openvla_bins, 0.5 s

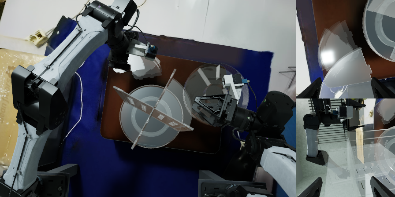R 138 15 606, -92 -32 20, 12 27 96, 79. L -60 -138 754, 25 27 93, -26 95 -20, 81. Camera 835, 0 -16 -99

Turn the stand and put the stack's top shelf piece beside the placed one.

156 117 127 128 132 153 205 81 125 104 117 137 131 205
